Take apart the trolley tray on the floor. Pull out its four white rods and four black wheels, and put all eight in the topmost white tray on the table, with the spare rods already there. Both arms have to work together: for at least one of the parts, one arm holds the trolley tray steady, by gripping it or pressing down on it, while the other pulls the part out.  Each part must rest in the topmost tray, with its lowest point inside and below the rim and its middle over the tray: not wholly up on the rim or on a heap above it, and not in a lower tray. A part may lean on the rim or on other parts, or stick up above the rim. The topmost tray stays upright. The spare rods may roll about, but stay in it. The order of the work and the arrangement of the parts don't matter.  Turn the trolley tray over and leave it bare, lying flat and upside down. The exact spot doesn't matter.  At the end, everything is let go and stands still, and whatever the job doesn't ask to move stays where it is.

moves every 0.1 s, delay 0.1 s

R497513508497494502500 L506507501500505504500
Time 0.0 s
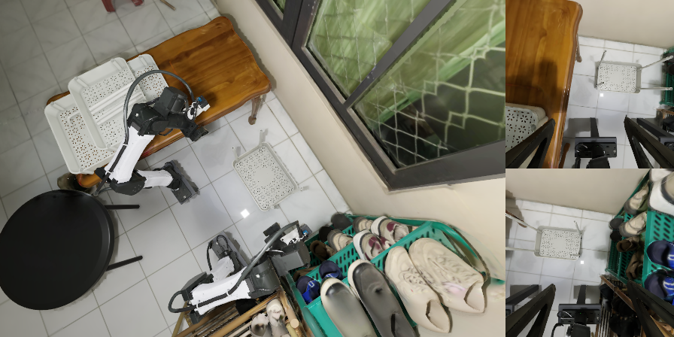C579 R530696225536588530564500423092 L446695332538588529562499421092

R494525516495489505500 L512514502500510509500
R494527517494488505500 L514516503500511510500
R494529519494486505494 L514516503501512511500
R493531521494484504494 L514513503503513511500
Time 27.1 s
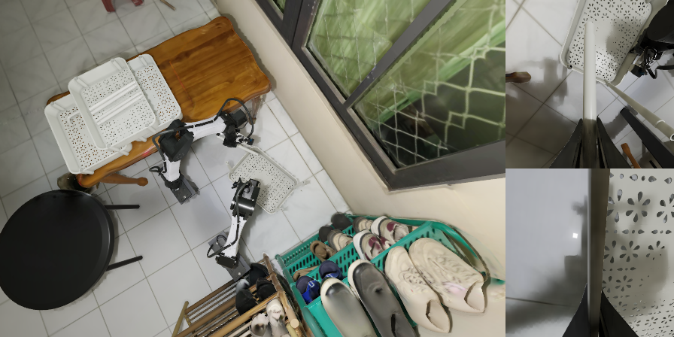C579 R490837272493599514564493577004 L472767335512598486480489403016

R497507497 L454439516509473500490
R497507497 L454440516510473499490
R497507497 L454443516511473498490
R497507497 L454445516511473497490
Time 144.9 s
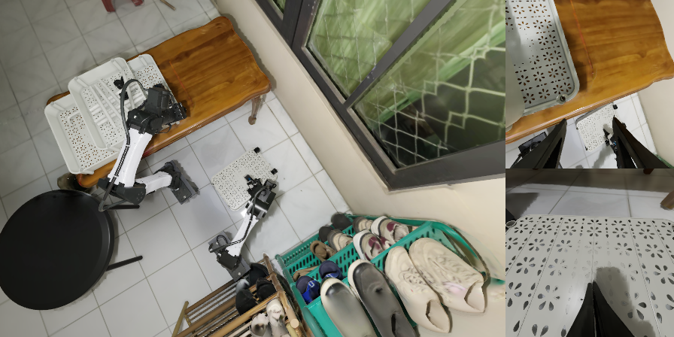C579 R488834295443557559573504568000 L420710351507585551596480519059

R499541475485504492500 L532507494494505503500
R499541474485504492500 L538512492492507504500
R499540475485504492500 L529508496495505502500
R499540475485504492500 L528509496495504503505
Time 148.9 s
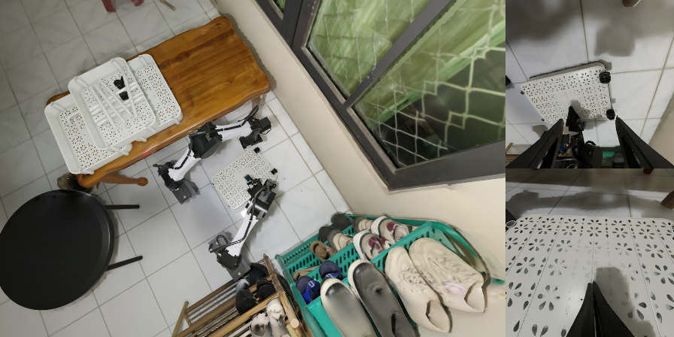C579 R488834295443557559573504568000 L495791339496600495590506543068

R499541474485504492500 L521536503495491495500
R499541474485504492500 L523542506495490494500
R499541474485504492500 L514536503495492496500
R499540475485504492500 L512537501494492497500
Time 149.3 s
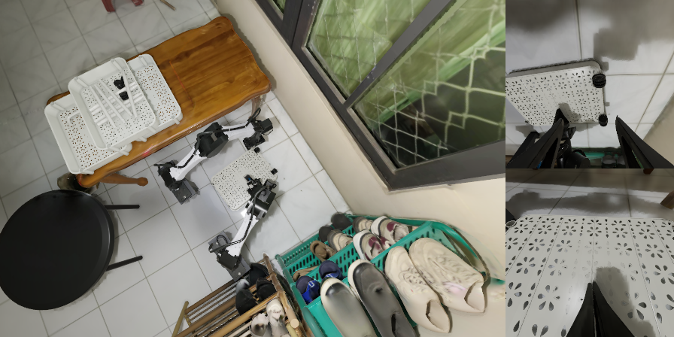C579 R488834295443557559573504568000 L499802341500600492587504550068

R499540475485504492500 L514538502495492496500
R499541474485504492500 L516545503495491495500
R499541475485504492500 L509537499495493497500
R499541474485504492500 L507537497495495498505
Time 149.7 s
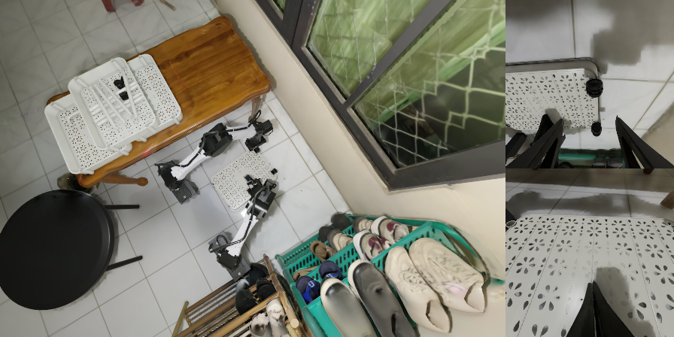C579 R488834295443557559573504568000 L502814342503599488582504557068

R499540474485504492500 L509534498497497497505
R499540475485504492500 L510534499498497497500
R499541474485504492500 L505532497497498499500
R499540475485504492500 L505526497497498499500
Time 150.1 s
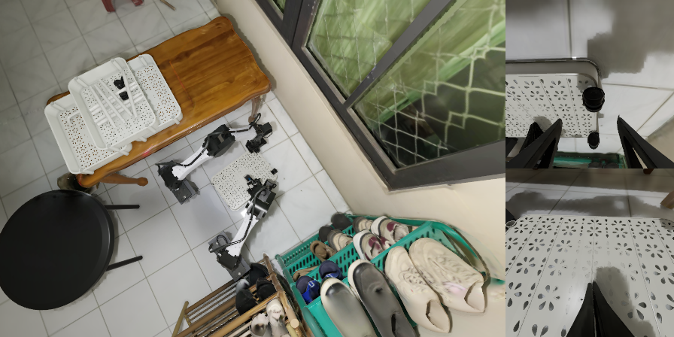C579 R488834295443557559573504568000 L503822342505599487581504559072

R499540474485504492500 L505521498498499498500
R499541474485504492500 L506519498
R499541474485504492500 L505518498
R499541475485504492500 L504519497
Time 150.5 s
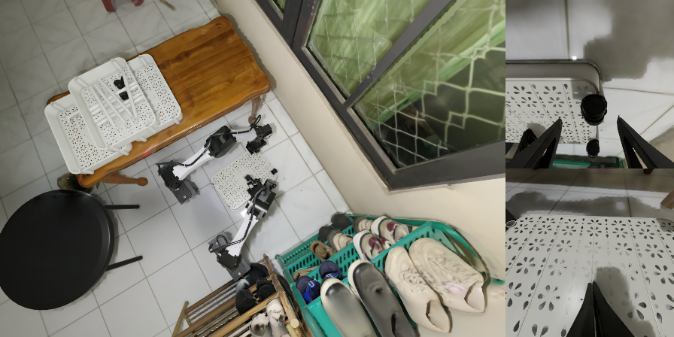C579 R488834295443557559573504568000 L504826342506599487580503560072

R499541474485504492500 L503518496
R499541474485504492500 L503518496
R499541474485504492500 L504517497
R499541474485504492500 L504515497
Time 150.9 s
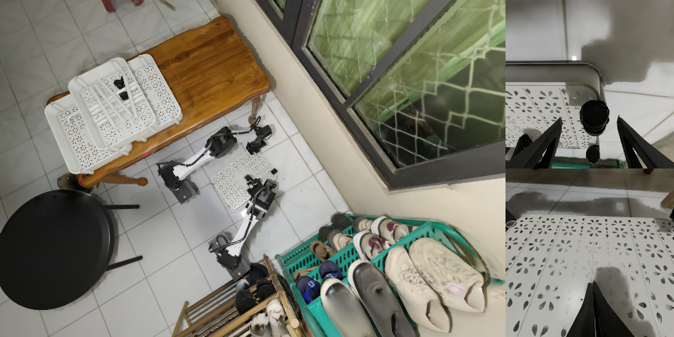C579 R488834295443557559573504568000 L504829342506599487580503560072

R499540475485504492500 L504512496
R499540474485504492500 L504510496
R499541475485504492500 L504509497
R499541474485504492500 L504509497
R499541474485504492500 L504509497
R499541474485504492500 L504509496
R499540474485504492500 L503509496
R499541474485504492500 L503510496
R499541474485504492500 L503510496
R499541474485504492500 L503509496
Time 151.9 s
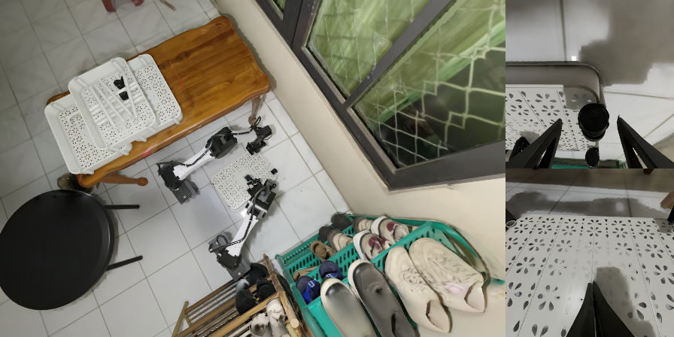C579 R488834295443557559573504568000 L504830342506599487580503560072

R499541474485504492500 L503509496
R499541474485504492500 L503509496
R499541474485504492500 L503509496
R499541474485504492500 L503510496
R499540475485504492500 L502508496
R499541474485504492500 L501505497
R499540474485504492500 L503502498
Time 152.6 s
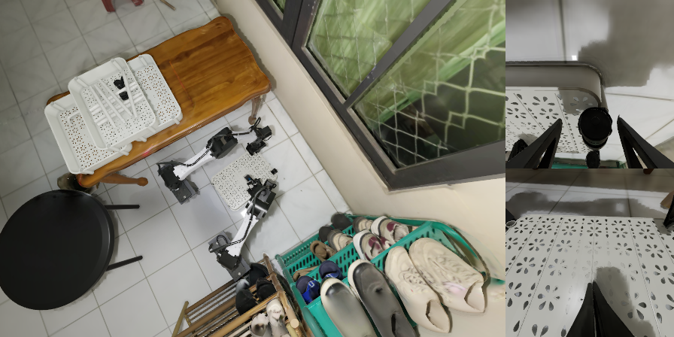C579 R488834295443557559573504568000 L504832341506599486580504560072

R499541475485504492500 L503501498
R499541474485504492500 L503501499
R499540475485504492500 L503501499
R499540475485504492500 L503501499
R499541474485504492500 L503501499
R499541474485504492500 L503501499
R499540475485504492500 L502502498
R499540475485504492500 L500502498
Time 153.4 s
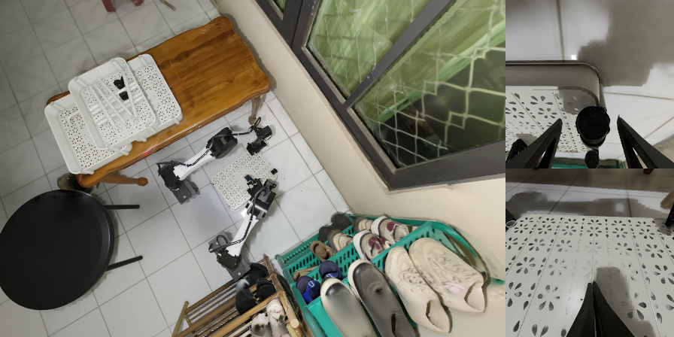C579 R488834295443557559573504568000 L504832342507599486580503560072

R499541474485504492500 L500502498
R499541474485504492500 L500502498
R499541474485504492500 L500502498
R499541474485504492500 L501503501500500500486
R499541474485504492500 L501504503500500500486
R499541474485504492500 L500503503500500500460
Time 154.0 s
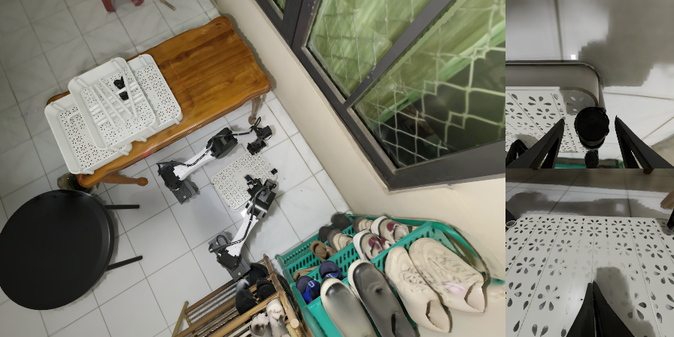C579 R488834295443557559573504568000 L505833342508599486580502560059

R499541474485504492500 L499502502500500500460
R499541474485504492500 L498501501499500501460
R499541474485504492500 L498501501499500501467
R499540474485504492500 L499501501500500500467
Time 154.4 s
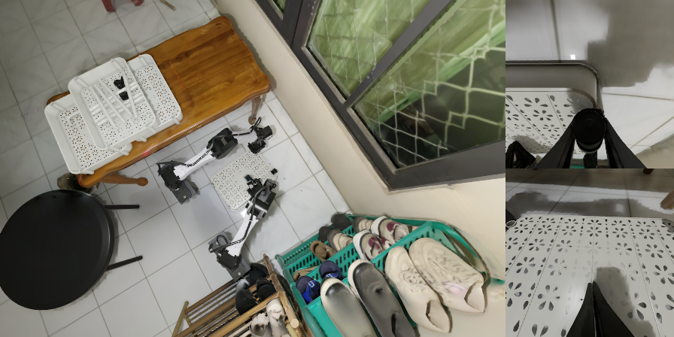C579 R488834295443557559573504568000 L505833342507599486580503560034

R499541474485504492500 L499501502500500500467
R499541474485504492500 L502493503500500499490
R499541474485504492500 L507484505501500498490
R499541474485504492500 L511467507501500496490
R499541474485504492500 L516450509502500495490
R499541474485504492500 L514428508504503495490
R499541474485504492500 L514430508504503495490
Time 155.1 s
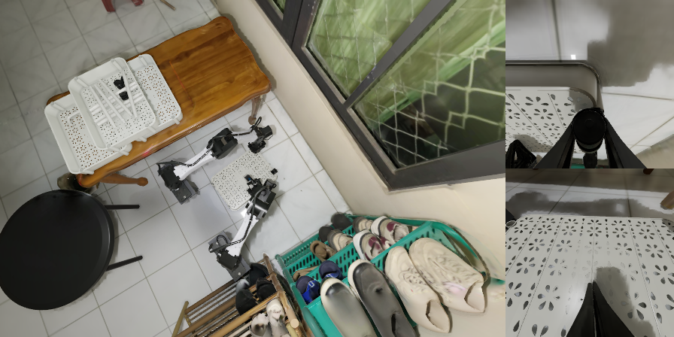C579 R488834295443557559573504568000 L505829342506599485580505560033

R499541474485504492500 L515420508506505494490
R499541474485504492500 L503422501508509497490
R499541474485504492500 L489422493509512500490
R499540474485504492500 L485418492512514500490
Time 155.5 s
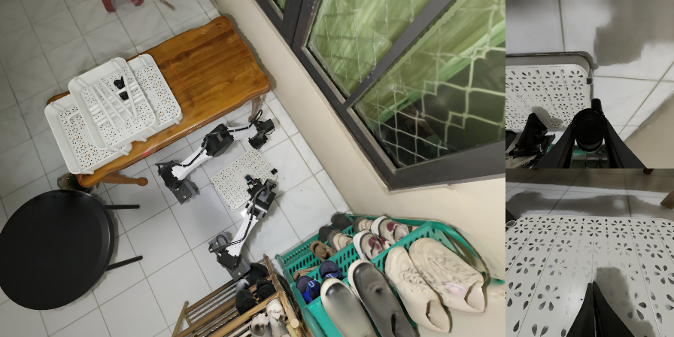C579 R488834295443557559573504568000 L506808343509599488582499557033

R499541474485504492500 L483415491514516500490
R499541474485504492500 L478418490515516500490
R499541474485504492500 L471422491516516500490
R499541474485504492500 L464427492516514501490
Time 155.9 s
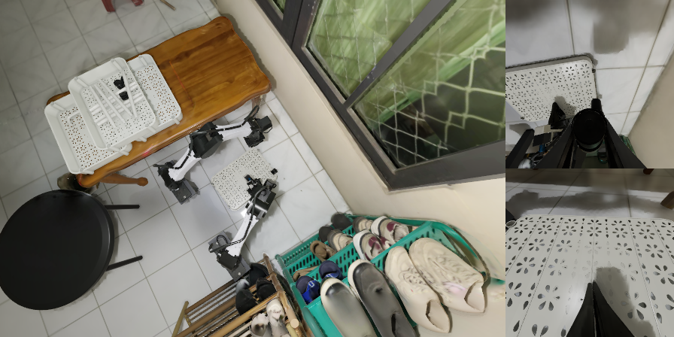C579 R488834295443557559573504568000 L499784340509600498589493546033

R499541474485504492500 L461429494515514501490
R499540474485504492500 L458432496515512500490
R499541474485504492500 L455434498515511499490
R499541474485504492500 L451436502515509498490
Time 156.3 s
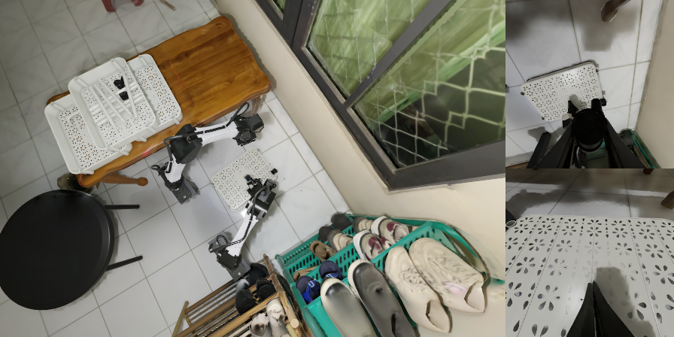C579 R488834295443557559573504568000 L488764337512599509593486534033

R499541474485504492500 L448438506515507497490
R499540474485504492500 L445440512515503496490
R499541474485504492500 L445442514515501495490
R499541474485504492500 L445445515515499495490
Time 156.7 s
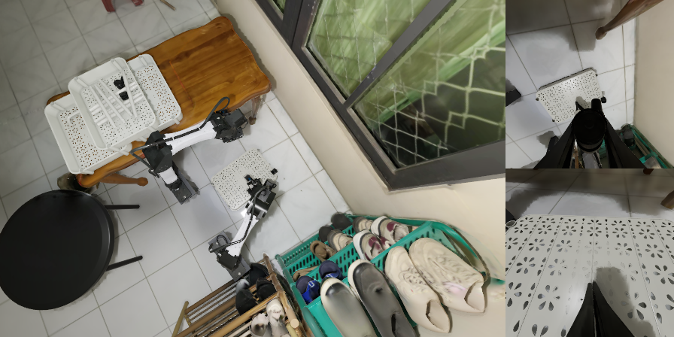C579 R488834295443557559573504568000 L473744340519596521592475530033

R499540474485504492500 L444448515515498495490
R499541474485504492500 L442450514515496496490
R499541474485504492500 L441452513515495496490
R499540474485504492500 L440455512515494497490
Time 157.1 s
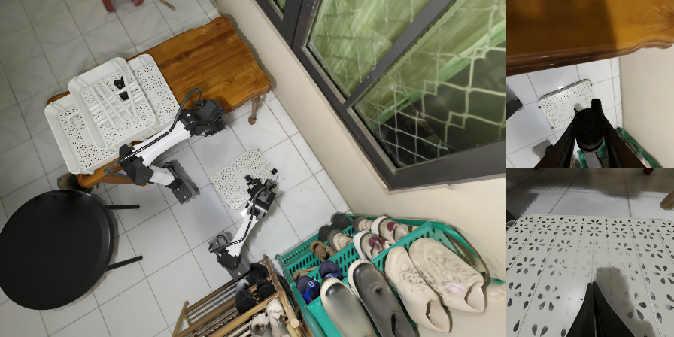C579 R488834295443557559573504568000 L457726345526589536587462531033

R499540474485504492500 L439458510515493498490
R499541474485504492500 L437462508515492499490
R499541474485504492500 L436465506514491501490
R499541474485504492500 L442473502512491503490
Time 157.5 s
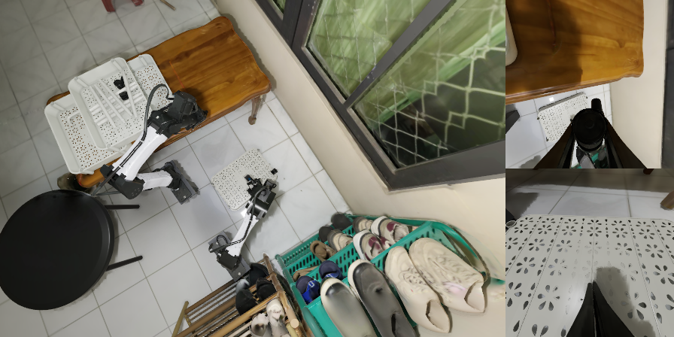C579 R488834295443557559573504568000 L437711351525581553580451536033

R499540474485504492500 L450479500511493504490
R499540474485504492500 L455483499510493505490
R499541474485504492500 L467490497507495505490
R499541474485504492500 L466493496506494506490
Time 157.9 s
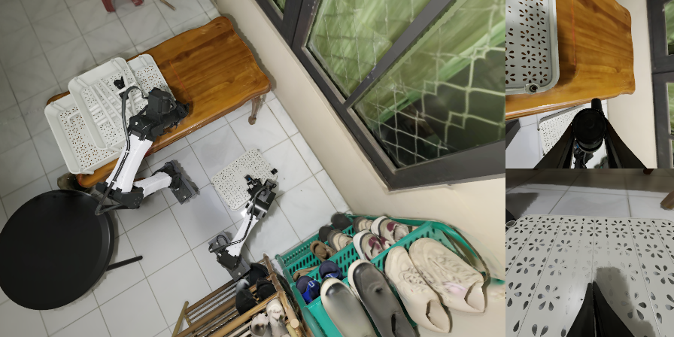C579 R488834295443557559573504568000 L424704352519574564576447538033

R499541474485504492500 L460493497505492507490
R499541474485504492500 L452491497506490508490
R499541474485504492500 L464493496506493508490
R499541474485504492500 L464493496506492509490
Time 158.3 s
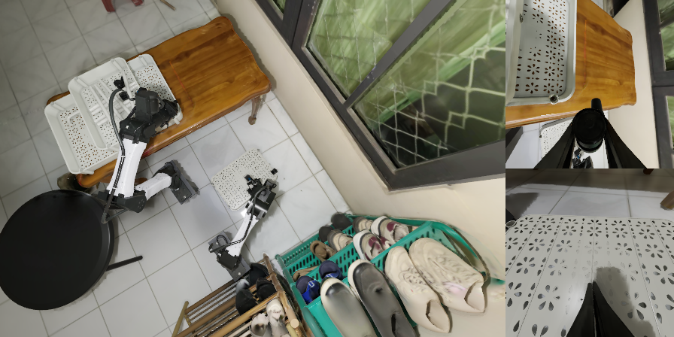C579 R488834295443557559573504568000 L412701353510572569574448543033

R499540474485504492500 L459494496505490509490
R499540474485504492500 L451494497505487510490
R499541474485504492500 L464495497504491509490
R499541474485504492500 L464496497504491510490
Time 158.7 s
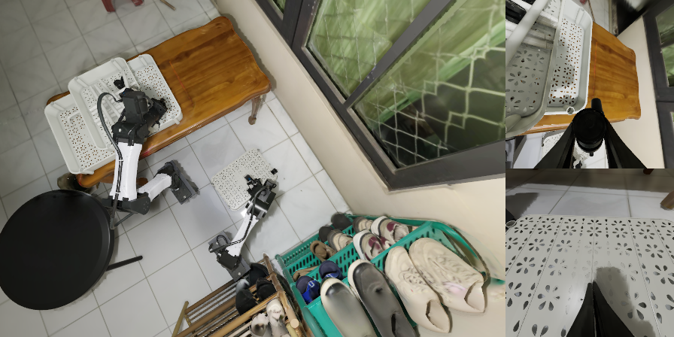C579 R488834295443557559573504568000 L401698354497569572571450550033

R499541474485504492500 L459497497503490511490
R499540474485504492500 L451497496503487512490
R499541474485504492500 L465499495502491510490
R499541474485504492500 L465501494501491510490
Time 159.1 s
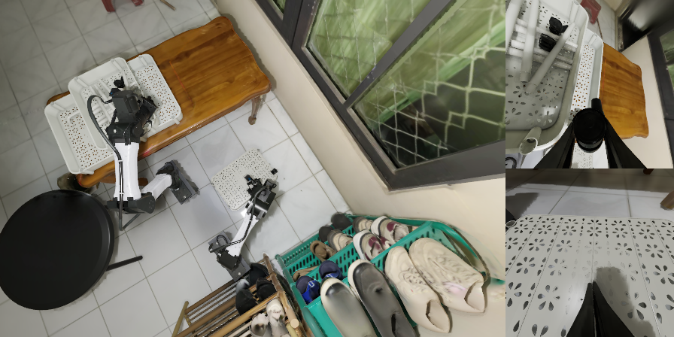C579 R488834295443557559573504568000 L389697355484566574568453557033

R499540474485504492500 L461502495500490510490
R499541474485504492500 L453503495500487511490
R499541474485504492500 L465504495499491510490
R499541474485504492500 L465508494497491509490
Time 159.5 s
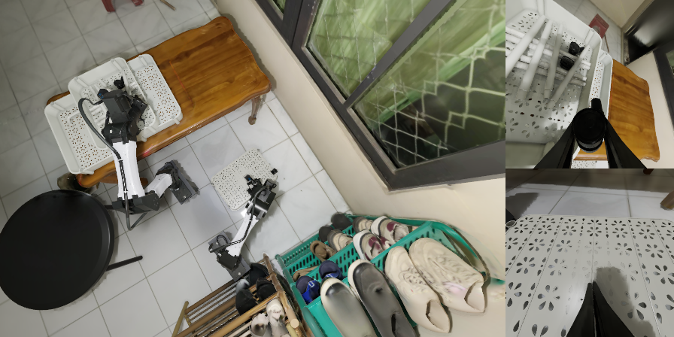C579 R488834295443557559573504568000 L376696355470562572563456564033

R499540474485504492500 L460508493496489509490
R499541474485504492500 L453509493496487510490
R499541474485504492500 L465509493496491509490
R499541474485504492500 L466510490496491509490
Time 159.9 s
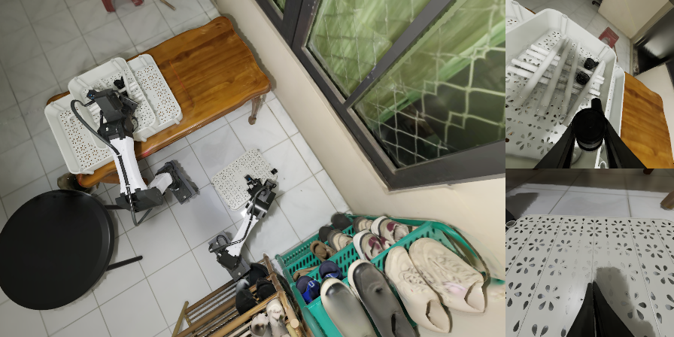C579 R488834295443557559573504568000 L364697356459561567558461571033

R499540474485504492500 L462510489495490509490
R499540474485504492500 L455512487494488509490
R499541474485504492500 L466512489494491507490
R499541474485504492500 L468513487494492507490
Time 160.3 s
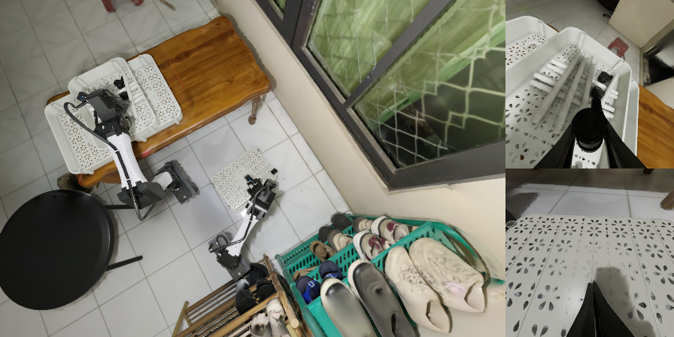C579 R488834295443557559573504568000 L352699354448560561552465578033

R499540474485504492500 L465513485495491507490
R499540474485504492500 L458516482494489507490
R499541474485504492500 L470516485494491506490
R499541474485504492500 L473519484493492505490
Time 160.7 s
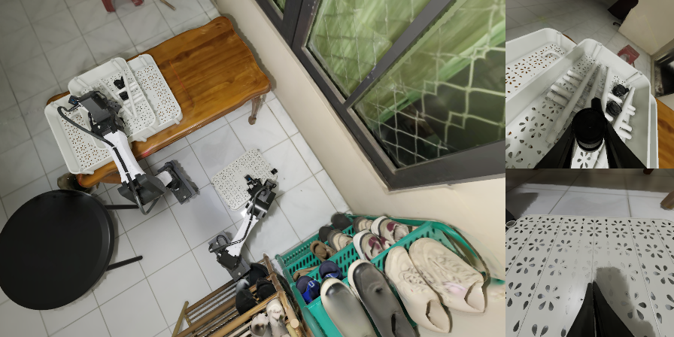C579 R488834295443557559573504568000 L341702352440559554545469584033

R499541474485504492500 L474519483494492505490
R499541474485504492500 L472520481494492505490
R499541474485504492500 L480518483494494504490
R499541474485504492500 L487518486494496504490
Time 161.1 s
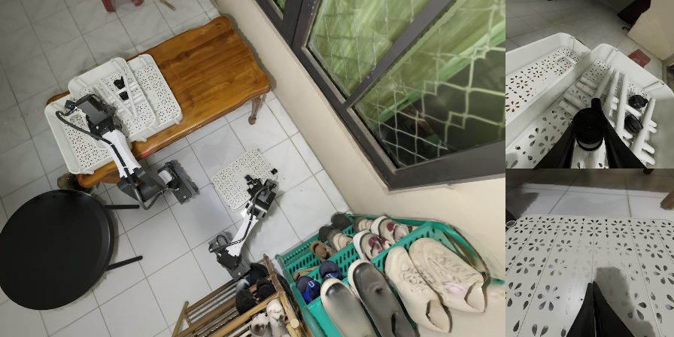C579 R488834295443557559573504568000 L333707349435558548540473588033

R499540474485504492500 L491518488495497503490
R499541474485504492500 L493519488496497503490
R499541474485504492500 L494517489496497502490
R499541474485504492500 L496513489496498502490
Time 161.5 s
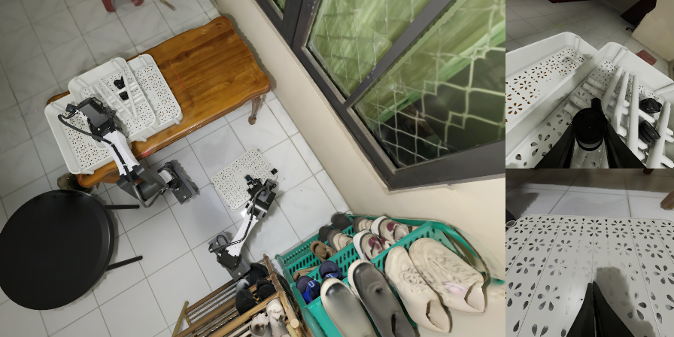C579 R488834295443557559573504568000 L331711348433558546539474588033

R499541474485504492500 L497511490496498502490
R499541474485504492500 L498512491497498502490
R499541474485504492500 L498513491497498502490
R499541474485504492500 L499514491497498502490
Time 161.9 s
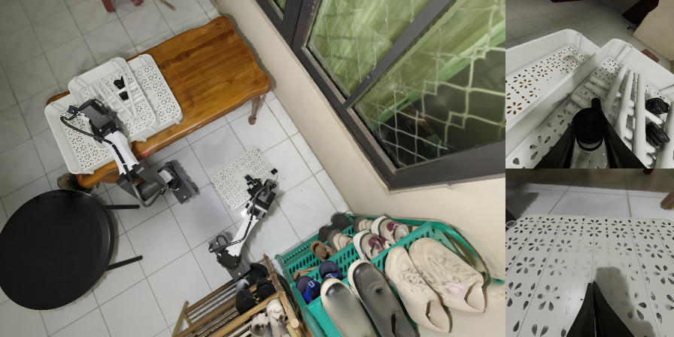C579 R488834295443557559573504568000 L330714348433558546538475589033

R499541474485504492500 L499511491497498502490
R499540474485504492500 L499507491497498502523
R499540474485504492500 L499504491497498502523
R499541474485504492500 L499503492497499502520
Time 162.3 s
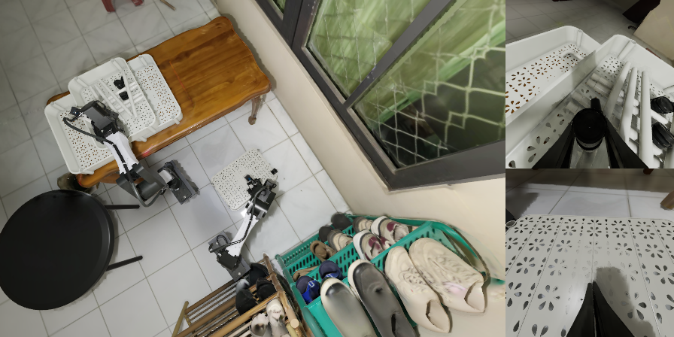C579 R488834295443557559573504568000 L330716348433558545538475589054

R499541474485504492500 L499503492497499502500
R499540474485504492500 L499503492498499502500
R499541474485504492500 L499503492498499502500
R499541474485504492500 L499504492498499502500
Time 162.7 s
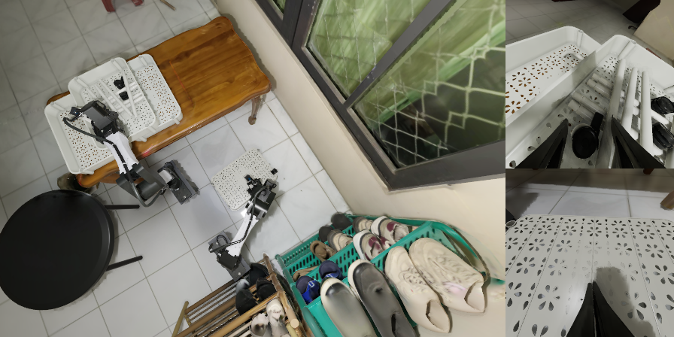C579 R488834295443557559573504568000 L330716348432558545538475589055

R499541474485504492500 L500504492497499502500
R499540474485504492500 L500504492497499502500
R499540474485504492500 L500504492497499502500
R499541474485504492500 L500504492497499502500
R499541474485504492500 L500504492497499502500
R499541474485504492500 L500504492497499502500
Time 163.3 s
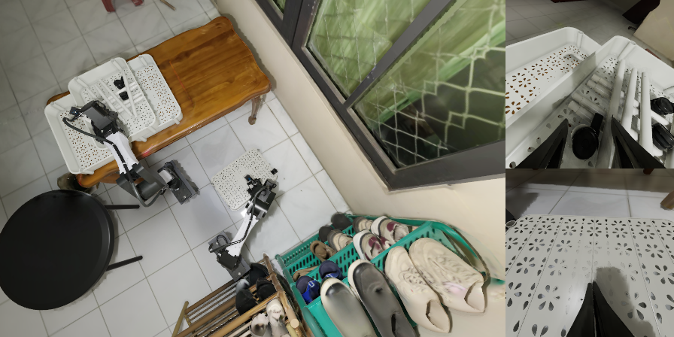C579 R488834295443557559573504568000 L330716347432558545538476589055

R499540474485504492500 L500502493
R499540474485504492500 L500499495
R499541474485504492500 L499497496
R499541474485504492500 L499498498
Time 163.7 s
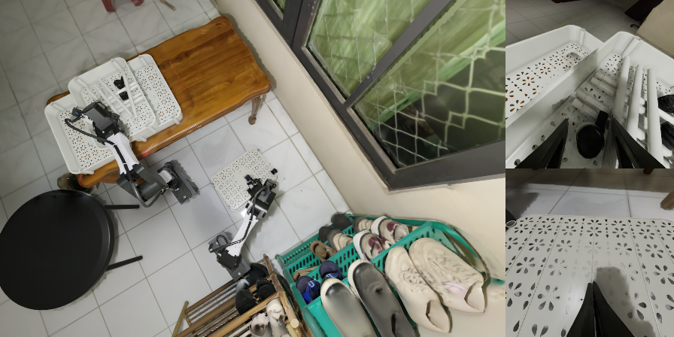C579 R488834295443557559573504568000 L330717346431558543538478590055

R499541474485504492500 L500499499
R499541474485504492500
R499541474485504492500
R499541474485504492500
R499540474485504492500
R499541474485504492500 L512481502501502500500
R499541474485504492500 L523463505501505500500
R499541474485504492500 L532455512503508501500
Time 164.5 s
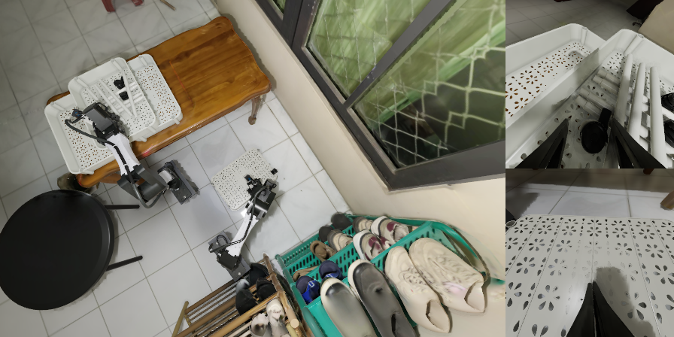C579 R488834295443557559573504568000 L333717344434563541538482591055

R499540474485504492500 L535452520506510503500
R499541474485504492500 L538465519505511501500
R499541474485504492500 L528477515504508500500
R499540474485504492500 L530480513504508500500
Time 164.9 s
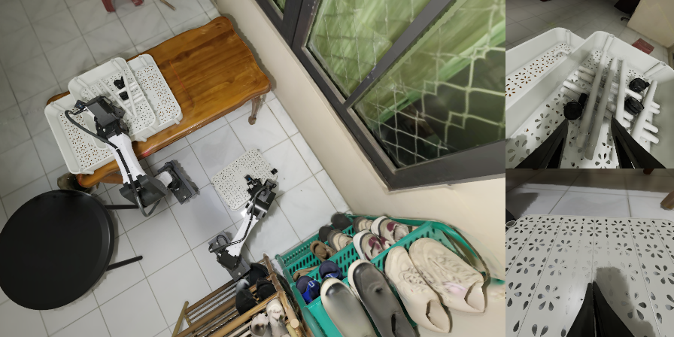C579 R488834295443557559573504568000 L344707349438560550550480585055

R499540474485504492500 L535480512503510500500
R499541474485504492500 L542478513504512500500
R499541474485504492500 L531478511505508500500
R499541474485504492500 L532480508504509500500
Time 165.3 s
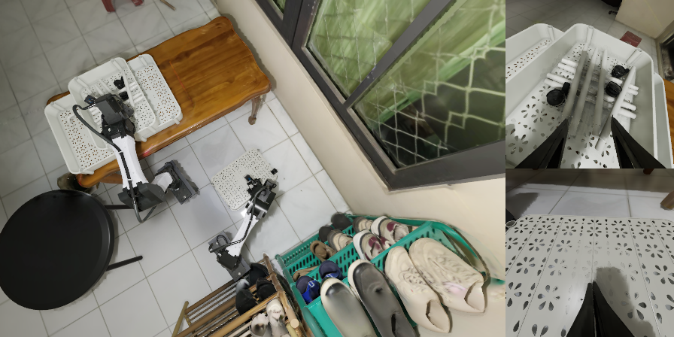C579 R488834295443557559573504568000 L356704352445560558560480578055

R499540474485504492500 L536482505503510499500
R499540474485504492500 L544481505503513499500
R499541474485504492500 L533480505505509499500
R499541474485504492500 L533482503504509499500
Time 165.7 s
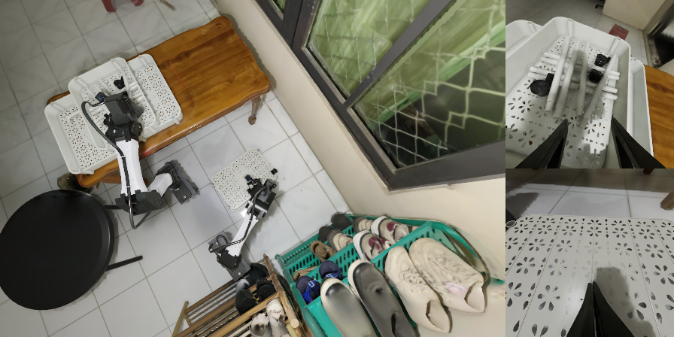C579 R488834295443557559573504568000 L368702353453561564569480569055

R499540474485504492500 L537485500503511499500
R499540474485504492500 L544485498503514498500
R499541474485504492500 L532484498504510498500
R499541474485504492500 L532485496503510498505
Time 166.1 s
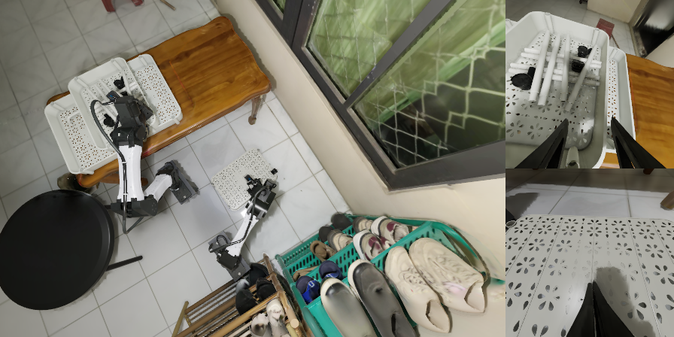C579 R488834295443557559573504568000 L380701351463561570578480559055

R499541474485504492500 L536487494502512498505
R499540474485504492500 L543487492502514498500
R499541474485504492500 L543486489502515497500
R499541474485504492500 L542487486502515497500
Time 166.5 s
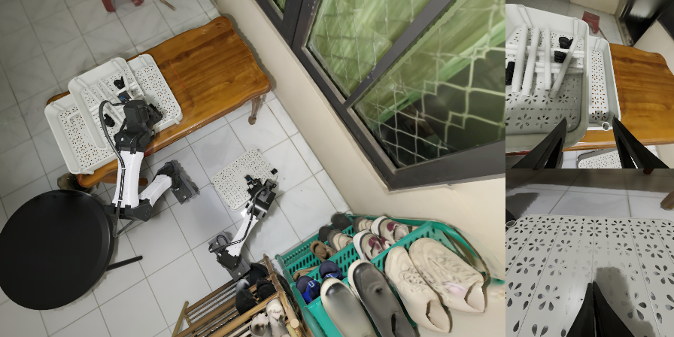C579 R488834295443557559573504568000 L393701348475563574587481546060

R499541474485504492500 L537488486502514497500
R499540474485504492500 L537490484501515497500
R499540474485504492500 L537492482500516497500
R499541474485504492500 L533492483500514496500
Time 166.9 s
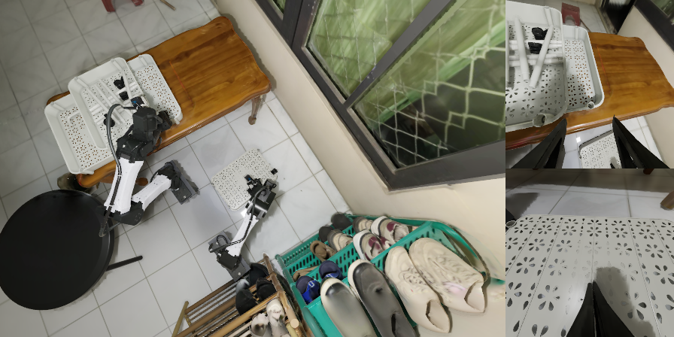C579 R488834295443557559573504568000 L405700342491564576594480528060

R499541474485504492500 L532494482499514496500
R499540474485504492500 L534496480498515496500
R499541474485504492500 L530495482498513496500
R499541474485504492500 L530498482496513496500
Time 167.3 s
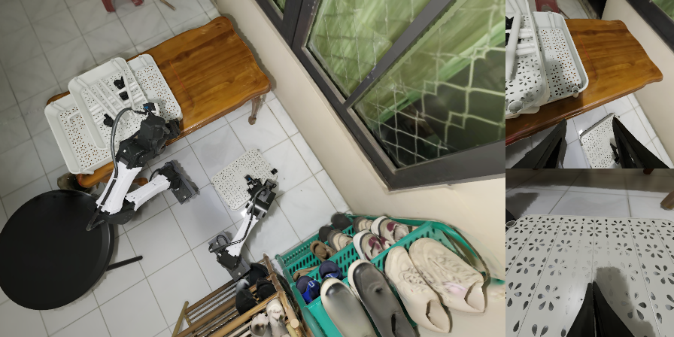C579 R488834295443557559573504568000 L415702335506567574597480511060

R499541474485504492500 L532501481494513496500
R499541474485504492500 L530502483494512496500
R499540474485504492500 L533507486491510496500
R499541474485504492500 L536513487487510497500
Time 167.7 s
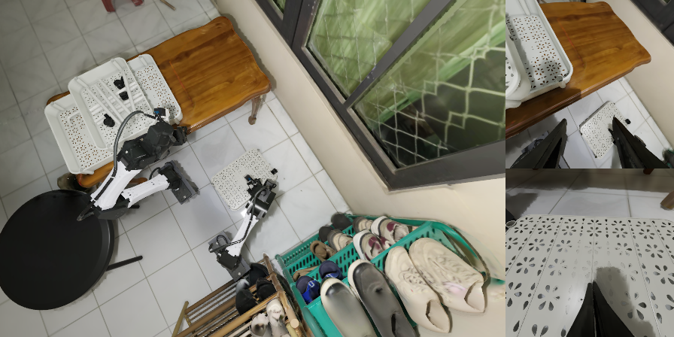C579 R488834295443557559573504568000 L423705330516572568598480499060

R499541474485504492500 L537515487485509498500
R499540474485504492500 L537519489483506498505
R499541474485504492500 L538520491482503497505
R499540474485504492500 L535520492483502497500
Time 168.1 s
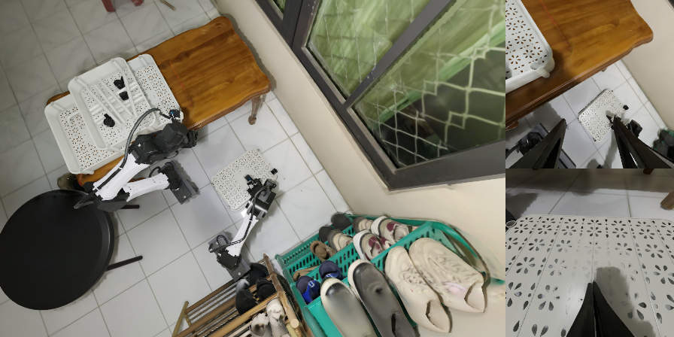C579 R488834295443557559573504568000 L433713328518582554598482495064

R499541474485504492500 L535522493482500497500
R499541474485504492500 L536524494481498497500
R499540474485504492500 L533520495483497496500
R499541474485504492500 L534522494482496496500
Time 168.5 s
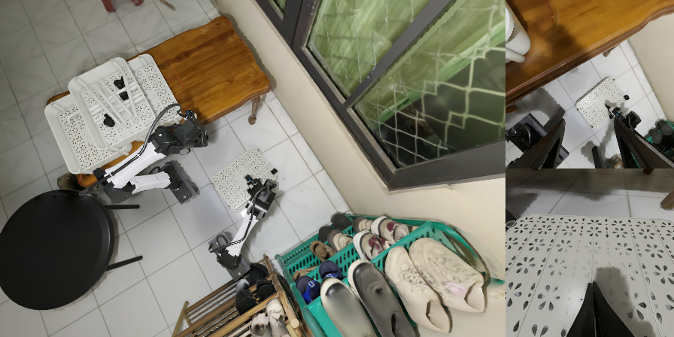C579 R488834295443557559573504568000 L441724327513592537599486500064

R499541474485504492500 L535523493482495496500
R499541474485504492500 L533521494483495497500
R499541474485504492500 L533522491483494498500
R499541474485504492500 L536523489483494497500
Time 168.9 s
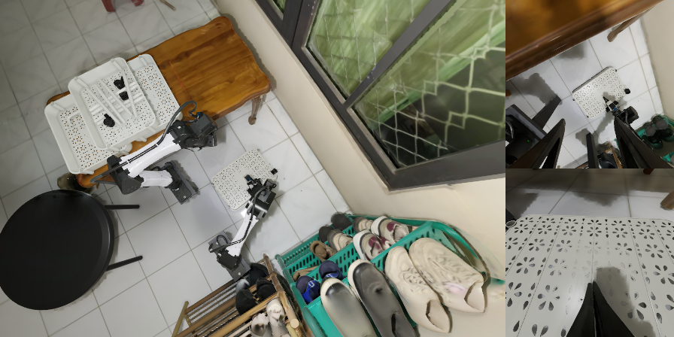C579 R488834295443557559573504568000 L448733326509597521599489508064

R499541474485504492500 L536523488484494498500
R499540474485504492500 L538524485484494498500
R499541474485504492500 L540522484485493498500
R499541474485504492500 L542523483484493499500
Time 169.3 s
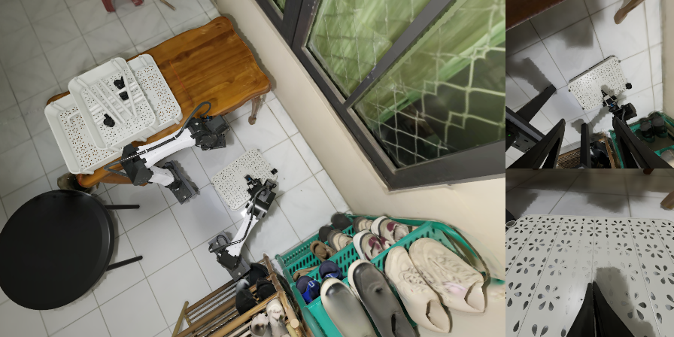C579 R488834295443557559573504568000 L457743323507600506599492514064

R499541474485504492500 L533516486488494499500
R499540474485504492500 L535516487489494498500
R499540474485504492500 L539516487490494498500
R499541474485504492500 L545521486489493498500
